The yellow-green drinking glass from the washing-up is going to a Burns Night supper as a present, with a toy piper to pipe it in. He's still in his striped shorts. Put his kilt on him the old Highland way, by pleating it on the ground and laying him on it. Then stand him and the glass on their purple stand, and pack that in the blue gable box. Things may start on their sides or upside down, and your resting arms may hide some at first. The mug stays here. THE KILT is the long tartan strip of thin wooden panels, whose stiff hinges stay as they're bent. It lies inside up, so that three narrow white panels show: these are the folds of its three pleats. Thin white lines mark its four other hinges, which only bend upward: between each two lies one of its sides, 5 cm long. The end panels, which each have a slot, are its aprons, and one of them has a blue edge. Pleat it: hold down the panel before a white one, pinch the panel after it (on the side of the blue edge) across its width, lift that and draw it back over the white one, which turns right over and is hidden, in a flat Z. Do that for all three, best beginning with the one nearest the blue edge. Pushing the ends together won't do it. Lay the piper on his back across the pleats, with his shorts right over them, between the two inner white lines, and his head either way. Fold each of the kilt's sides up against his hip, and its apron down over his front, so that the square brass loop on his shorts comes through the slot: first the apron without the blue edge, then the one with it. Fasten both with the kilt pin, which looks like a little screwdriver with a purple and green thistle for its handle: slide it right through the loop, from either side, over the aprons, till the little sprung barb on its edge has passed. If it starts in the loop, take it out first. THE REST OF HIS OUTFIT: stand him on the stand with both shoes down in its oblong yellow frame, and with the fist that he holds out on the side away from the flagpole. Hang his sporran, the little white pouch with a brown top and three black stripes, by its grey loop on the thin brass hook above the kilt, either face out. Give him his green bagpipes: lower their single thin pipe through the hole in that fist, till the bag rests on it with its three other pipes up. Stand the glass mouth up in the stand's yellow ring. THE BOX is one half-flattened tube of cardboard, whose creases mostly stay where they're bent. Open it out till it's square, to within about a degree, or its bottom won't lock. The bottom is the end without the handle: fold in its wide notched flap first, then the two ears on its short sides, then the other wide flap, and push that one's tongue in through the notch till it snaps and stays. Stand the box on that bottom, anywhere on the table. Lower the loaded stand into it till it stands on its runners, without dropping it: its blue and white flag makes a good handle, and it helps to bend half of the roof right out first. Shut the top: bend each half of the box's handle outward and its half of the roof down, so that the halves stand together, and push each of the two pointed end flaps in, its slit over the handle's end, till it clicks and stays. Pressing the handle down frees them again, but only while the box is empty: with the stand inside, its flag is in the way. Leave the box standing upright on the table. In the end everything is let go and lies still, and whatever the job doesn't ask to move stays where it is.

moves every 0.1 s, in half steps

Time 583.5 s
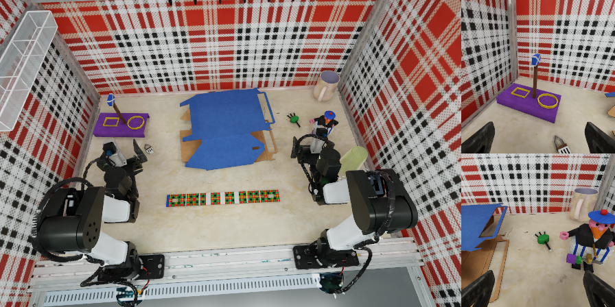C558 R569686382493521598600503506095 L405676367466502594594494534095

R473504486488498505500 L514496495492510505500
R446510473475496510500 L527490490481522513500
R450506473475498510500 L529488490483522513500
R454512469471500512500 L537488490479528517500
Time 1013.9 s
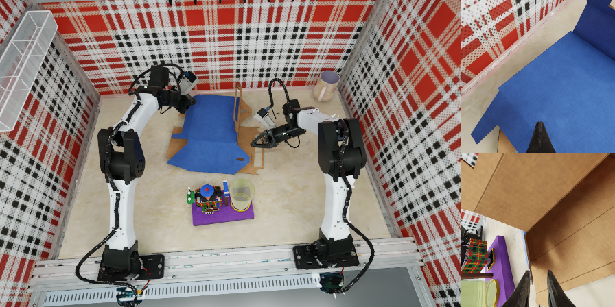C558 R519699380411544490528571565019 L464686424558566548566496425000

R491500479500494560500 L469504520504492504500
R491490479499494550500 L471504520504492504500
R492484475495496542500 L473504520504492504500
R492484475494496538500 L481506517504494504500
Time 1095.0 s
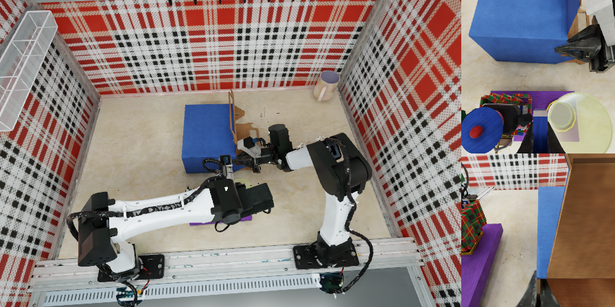C558 R500694361403524495495500600003 L495672326491577563599504510012

R500496500 L499410514513498491490
R500496500 L491406515513496491490
R500496500 L483408517513496491490
R500496500 L465418522518486493490
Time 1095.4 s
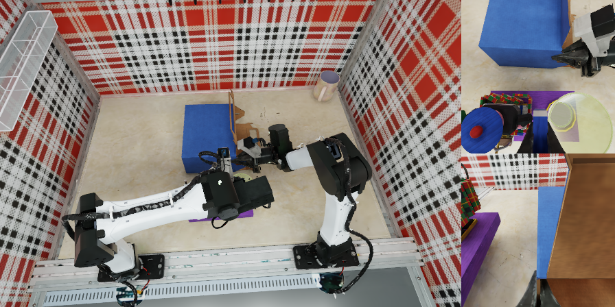C558 R500694361403524495495500600003 L494662326493577564600501510012

R500496500 L450426525522478495490
R500496500 L431448522520470501490
R500496500 L415462521520466503490
R500496500 L427468521520470501490
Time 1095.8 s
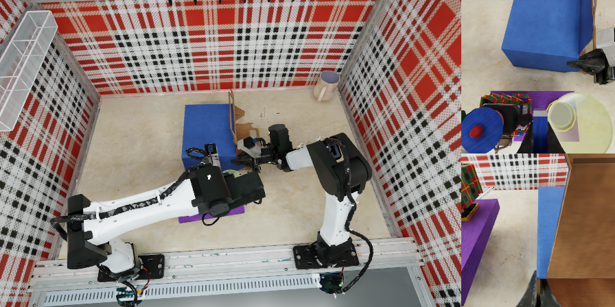C558 R500694361403524495495500600003 L485659326486577563598503519012

R500496500 L419474519520468503490
R500496500 L413478517520466505490
R500496500 L403480516520464505490
R500496500 L395478516520462507490
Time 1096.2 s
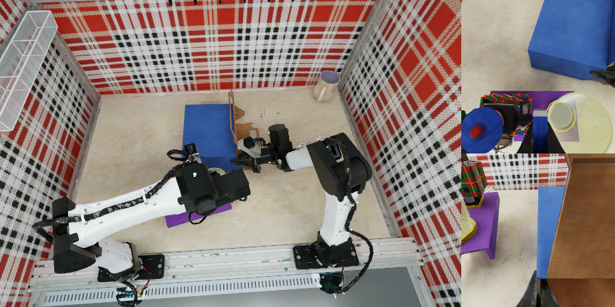C558 R500694361403524495495500600003 L473659326477577560594503533012

R500496500 L393476513520462507490
R500496500 L393476513519462509490
R500496500 L395478514517462511490
R500496500 L395480514517462513490
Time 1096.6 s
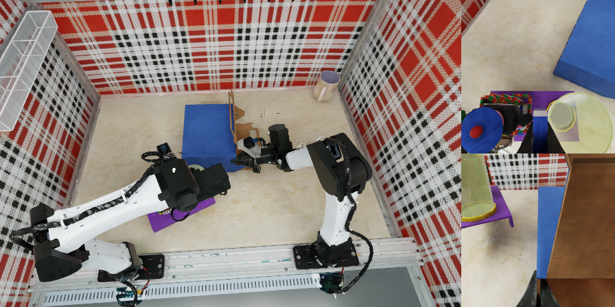C558 R500694361403524495495500600003 L459658325467576556587502549012

R500496500 L395478516517462513490
R500496500 L395478516515464515490
R500496500 L402476526515468513490
R500496500 L410474532515472513490
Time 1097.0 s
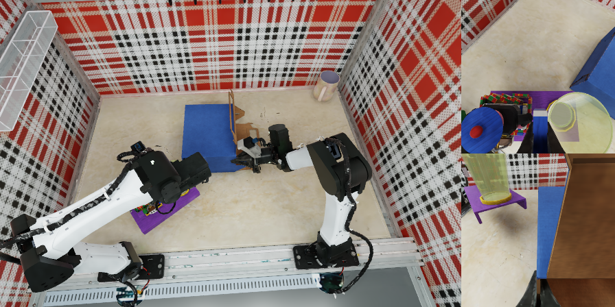C558 R500694361403524495495500600003 L445657327458576550576500565012

R500496500 L410472536515472515490
R500496500 L409472538513474517490
R500496500 L411464547515474515490
R500496500 L413456551517474513490
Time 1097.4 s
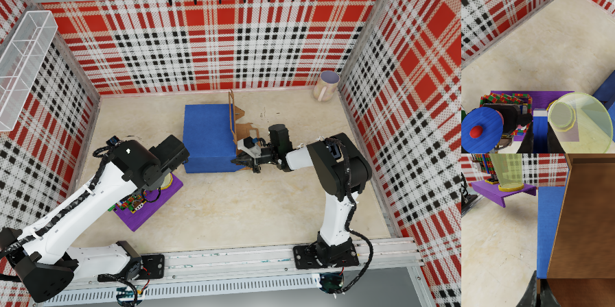C558 R500694361403524495495500600003 L429655331449576541563499578012

R500496500 L441458544517484513490
R500496500 L443460549515484515490
R500496500 L437460552515480515490
R500496500 L426464558513474509490
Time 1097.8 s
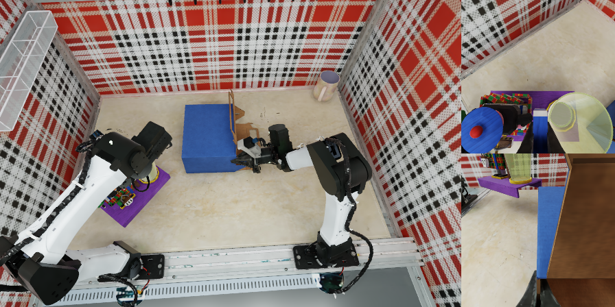C558 R500694361403524495495500600003 L421654334445575537555499583012

R500496500 L424468557510472505490
R500496500 L433472554510478507490
R500496500 L445472553510482505490
R500496500 L457474547512486505490
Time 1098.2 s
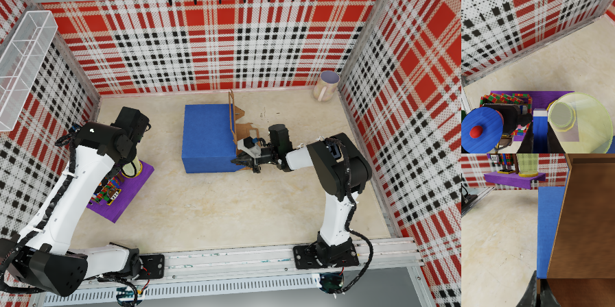C558 R500694361403524495495500600003 L409652337440574528543501590012

R500496500 L465474548512488505490
R500496500 L479478543512492505490
R500496500 L490480537512496505490
R500496500 L496480534512498505490
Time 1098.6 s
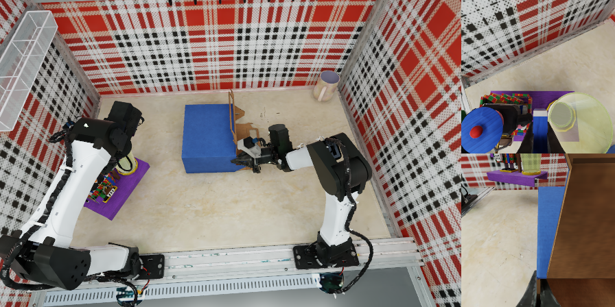C558 R500694361403524495495500600003 L406651339439575526541501591012

R500496500 L498488528510498505490
R500496500 L501492524508496502490
R500496500 L501498522506496500490
R500496500 L503502518504496500490
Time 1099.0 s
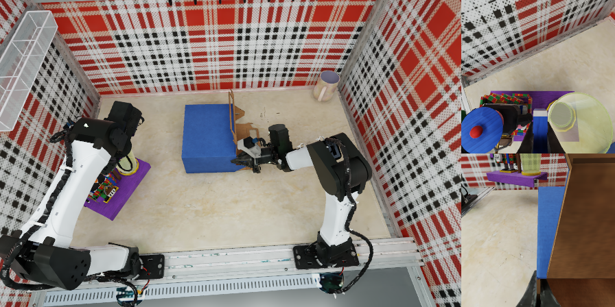C558 R500694361403524495495500600003 L407652339440576526542501591012

R500496500 L503506516502496500490
R500496500 L503508514
R500496500 L501510514500496502490
R500496500 L499508514
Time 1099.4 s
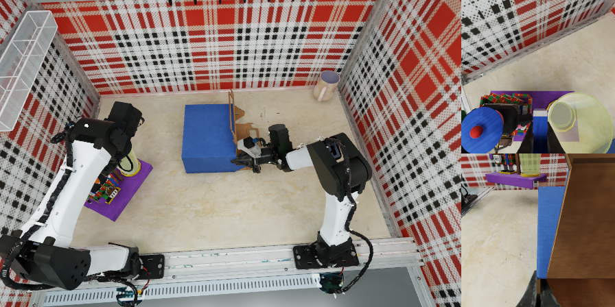C558 R500694361403524495495500600003 L407653338442577526542501591012

R500496500 L497504516502496504490
R500496500 L497502516504494504490
R500496500 L495502518504494504490
R500496500 L497502518504494504490
R500496500 L497502518504494506490
R500496500 L497502518504496506490
R500496500 L495500518504494506490
R500496500 L495500518504494506490
R500496500 L495500518504494506490
R500496500 L495500518504494506490
R500496500 L495500518504494506490
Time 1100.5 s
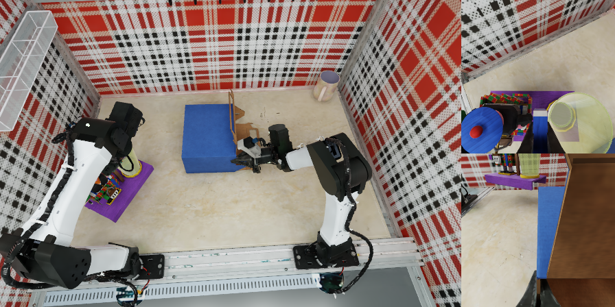C558 R500694361403524495495500600003 L408654339442578525542502591012

R500496500 L495498516506496506490
R500496500 L495494514508496504490
R500496500 L493492514508496504490
R500496500 L493494512506496506490
R510478507507496488498 L493494512506496506490
R517460511512490475498 L495494512506496506490
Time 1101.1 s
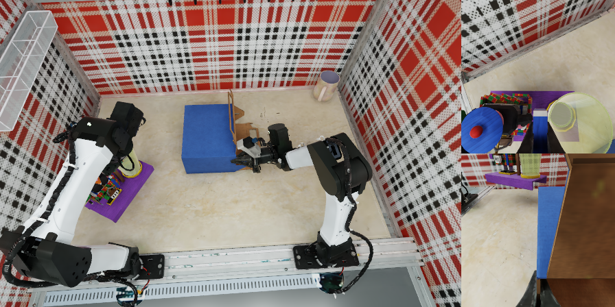C558 R500694361404527494494500600002 L408654339442578524542503591012

R526444508514484465498 L493494512506496506490
R530434498516480463498 L493494512506496506490
R531430482520476461498 L493494512506496504490
R530428470524472463498 L493492512506496504490
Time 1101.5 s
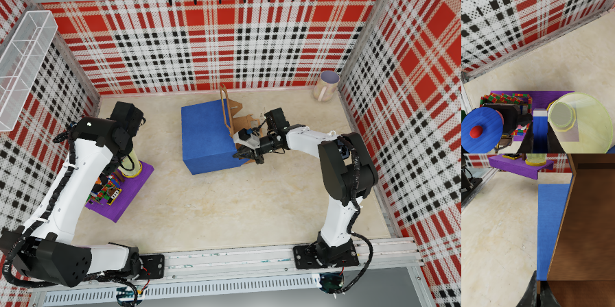C558 R502688362412545487486500599002 L408654339442578524542503591012

R528426466526470464498 L495492512506496506490
R528426470530470466498 L495494512508496504490
R522432473530470466498 L495492514508496504490
R518438475530468466498 L493492514508496504490
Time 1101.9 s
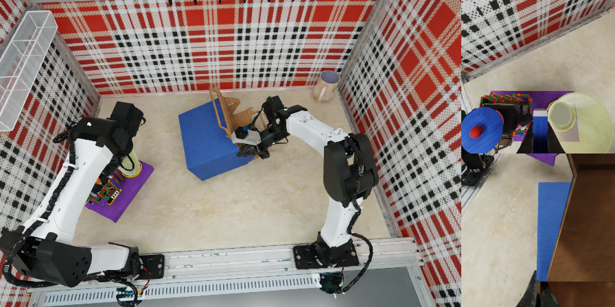C558 R505681359424562480474500597003 L408654339442578524542503591012

R513440477532468466498 L495494512506496506490
R511442481532468466498 L495494512506496506490
R509446483532468468498 L495494512506496506490
R505450486532470470498 L493492512506496506490
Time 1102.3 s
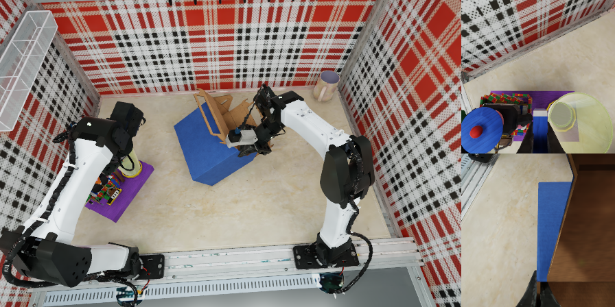C558 R506675354441577476461498592003 L408654339442578524541503591012

R501454486532470472498 L493492512508496504490
R501456486532470472498 L493494512506496506490
R499458486532470472498 L493494512506496506490
R499462486532470474498 L493494512506496506490
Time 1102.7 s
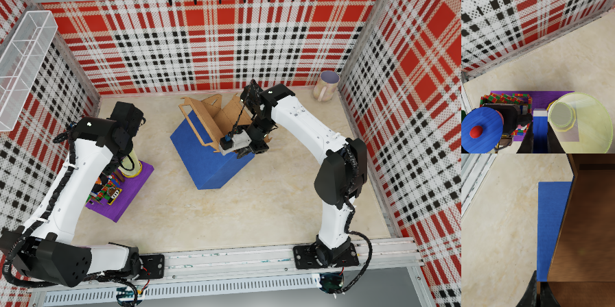C558 R505671350458588478448497586003 L408654339442578524541502591012

R499466484534470474498 L493494512506496506490
R499468484534470474498 L493494512506498506490
R499464482536470476498 L493494512506498506490
R501460480537470478498 L493494512506498506490
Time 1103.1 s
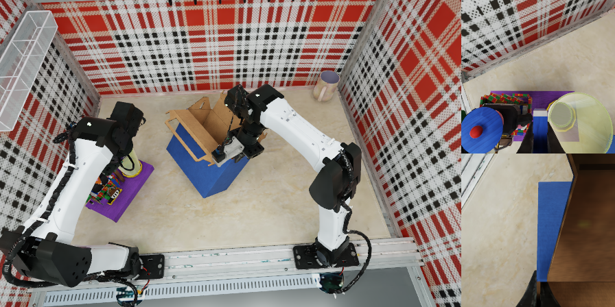C558 R503668345474595484436495577003 L408654339442578524541502591012

R505472478535470478498 L493494512506496506490
R511480477534470476498 L493494510506498506490
R509482485539472478498 L493494510504498506490
R502484494543472483498 L493494510504498506490
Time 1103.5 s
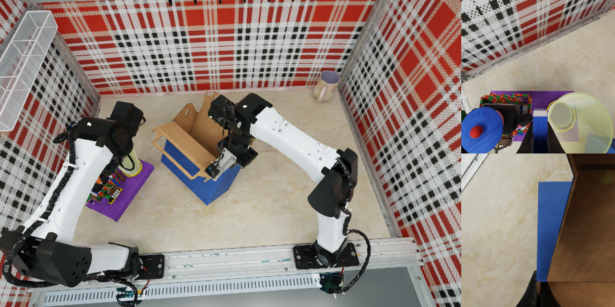C558 R500668340485599494425492566003 L408654339442578525541501591012

R508488497543472481498 L494494508504498506490
R512490499543472481498 L494494508504498506490
R520494501543472483498 L494494508504498506490
R526496506543472483498 L494494508504498506490
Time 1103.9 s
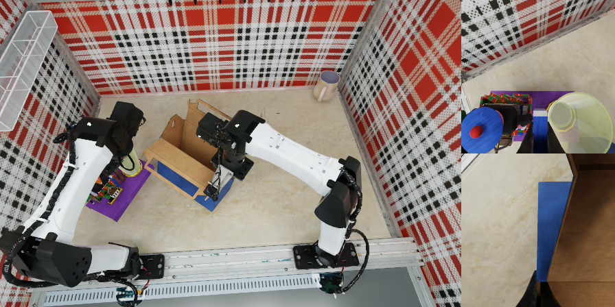C558 R499669333492599508415489552003 L408654339442578525541501591012

R529500514543472483498 L494494508504498506490
R529502518543470483498 L494494508504498506490
R529506522533476480498 L496494508
R526508526523484479498 L498496506
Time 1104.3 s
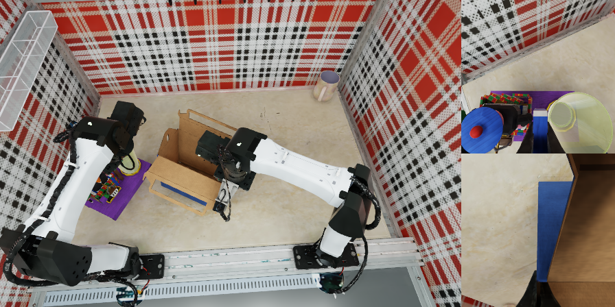C558 R503670330499598520408491538003 L407654340440576525540502591012

R522510527513492481498 L498496504
R519512521509494485498 L498496502
R515512515505494486498 L498496502
R511512511501494488498 L498496502
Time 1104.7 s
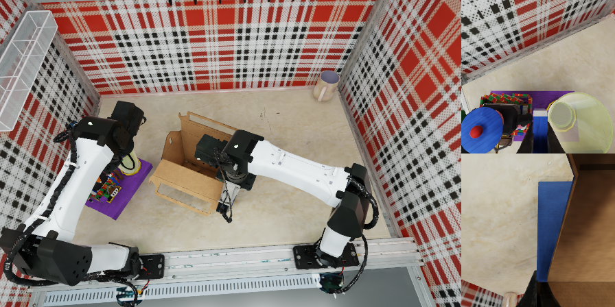C558 R505671332506597525407496537003 L407654340440576525540501592012

R505514512499498488498 L500496502
R499516514497500488498 L498496502
R501516514497502490498
R503514512497502492498
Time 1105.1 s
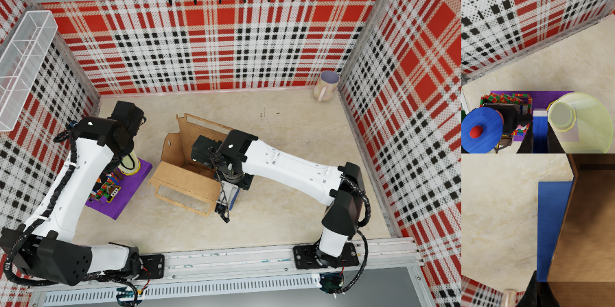C558 R504672332508596525407499536003 L407654340440576525540501592012

R505516510496500496498
R505516510494500500498
R505516508494500500498
R505516508494500500498
R505516510494500500498
R505516508494498500498
R505516508494500500498
R505516508494500500498
R505516510494500500498
R505516510494500500498
R505516508494498500498
R505516508494500500498
R505516510494500500498
R505516510494500500498
R505516508494498500498
R508498506500500498498 L502474494500512496490
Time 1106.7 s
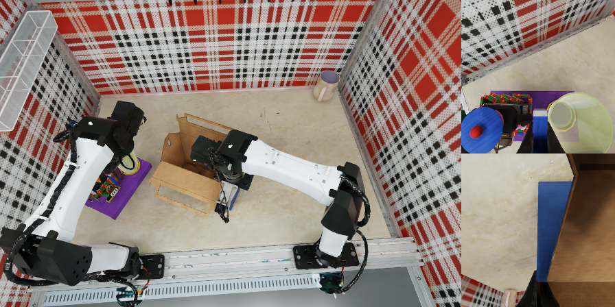C558 R504672332509596525407499536003 L407653340440576525540501592012

R510478503508502499498 L505448490499524492490
R508476502508504499498 L506426492500534492490
R500470500508502504498 L507420490503540490490
R496472500506500506528 L507424488502542492490
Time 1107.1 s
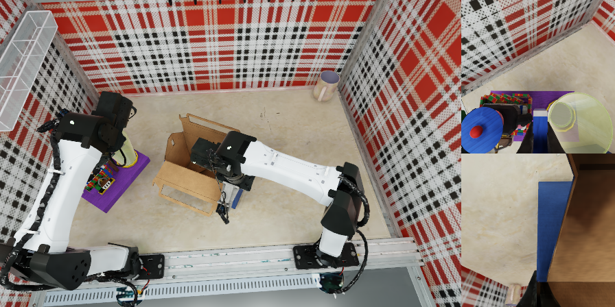C558 R507671332514595527408503538006 L407642341443574535551498586012

R494474500503498508528 L509430491500544492490
R482460493503498510519 L514432497500546492490
R469446484503496514500 L518428503502548492490
R458432469515496517500 L519430511504550492490
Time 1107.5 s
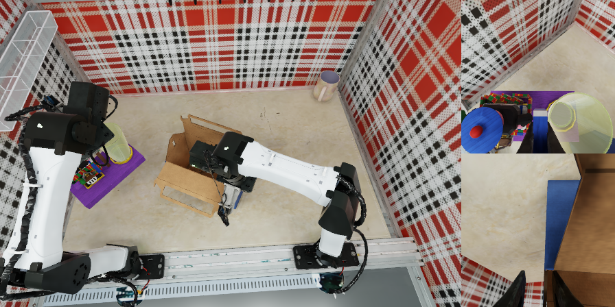C558 R508669330519594528408507539029 L405630340450574544565499576012

R457422457527496522500 L521432519504550492490
R469436450535496516500 L523430523506550492490
R479448453541500515500 L526428528506552492490
R508452468531502516500 L528452528506544492490
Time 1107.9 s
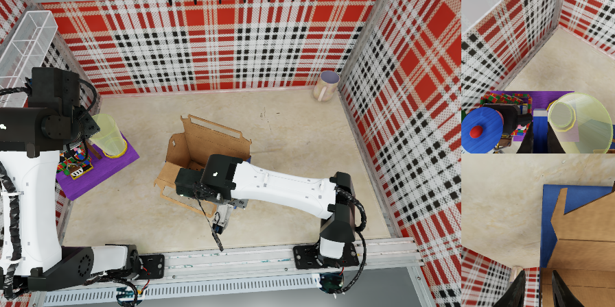C558 R504666320520588542407504535029 L404619340457574552577499564012

R537456478519504517500 L529474524507534490490
R557454484509504519500 L521500509500520494490
R563454484505502518500 L510510497494508498490
R541464485494506532500 L510506503500506496490
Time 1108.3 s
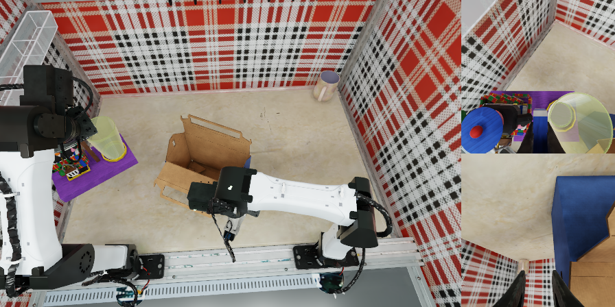C558 R514664318521586547408501539029 L405619338459576550580504560012

R519476489485512543500 L509500511504506496490
R500480494481520553500 L511496519508506495490
R486480499480524561500 L511494523510506495490
R476478501480524567500 L511494523510506495490
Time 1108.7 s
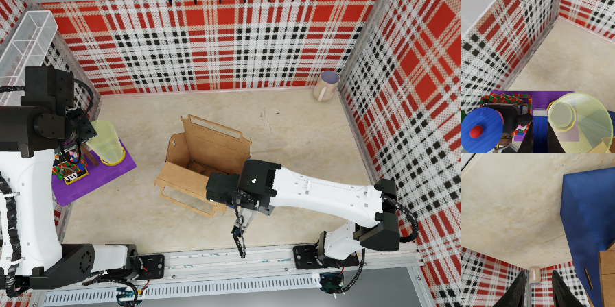C558 R521664318516590540413494550029 L404620337458577548580506560012

R472478502480524569500 L511494523512506495490
R470474504480524571500 L513494523512506495490
R466472504482524571500 L513494523510506493490
R464470504484524571500 L513494523512506493490
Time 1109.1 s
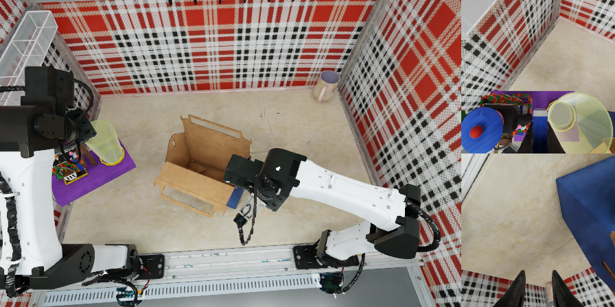C558 R525665319505596529426484565029 L404620337458577548579506560012

R460466506485522573500 L513494523512506493490
R459464509487522573500 L513494523512506493490
R457460511489522575500 L513494523512506493490
R455456513489522575500 L513494523512506493490
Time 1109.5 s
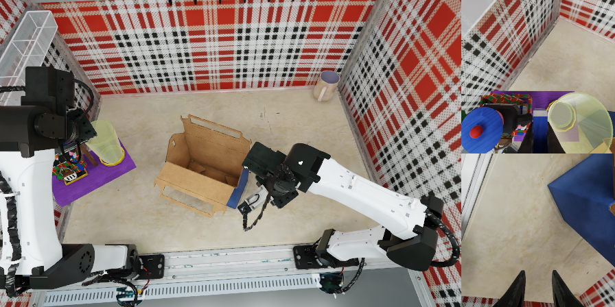C558 R528666320491597521443478579029 L404620337458577548579506560012

R453454515491522576500 L513492523512506493490
R453450517493520576500 L513490523512506493490
R453448519495520576500 L513488519512506495490
R453444521497520576500 L511490515510506495490
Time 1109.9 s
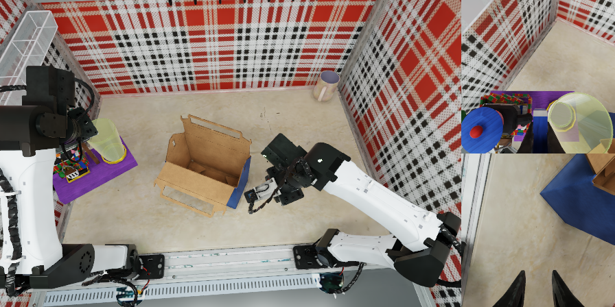C558 R530668321476596515464477590029 L405620338459577549580504560012

R452440523499520576500 L509492513508506497490
R452436523501518576500 L509492513508504497490
R454434525503518576500 L509492513508506497490
R454432527505518576500 L507490510508504497490
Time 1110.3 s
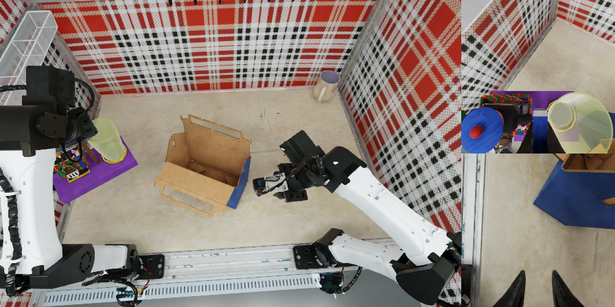C558 R532669322460591513487480597029 L405620339459577549580504560012

R456428529507518575500 L507492510508504497490
R458426531509518575500 L509492511508504497490
R460422534510518573500 L507492510508504497490
R462422534512518573500 L507490510508504497490
